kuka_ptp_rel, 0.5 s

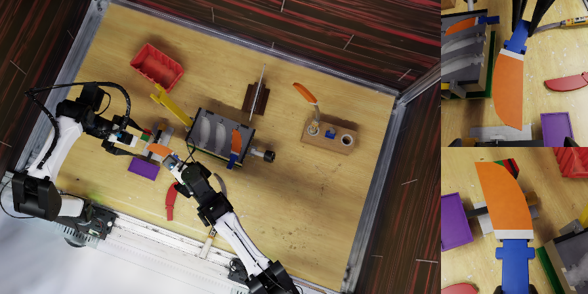R joints 54 84 56 -13 -1 -15, 238 39 169, 42 63 -66, 90 -41 18, 18. L joints 4 86 66 -72 55 103, 258 187 197, 4 -81 -58, -99 6 -14, 71. Camera 69 -144 1469, 20 7 -98, 33 -94 0

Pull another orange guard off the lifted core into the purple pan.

R: PTP_REL {A1 -0.11, A2 -0.10, A3 -0.30, A4 0.33, A5 -0.10, A6 -0.28}
R: GRIP(0.0)
L: PTP_REL {A1 -0.01, A2 0.28, A3 0.09, A4 -0.22, A5 0.12, A6 0.34}
L: GRIP(71.7)
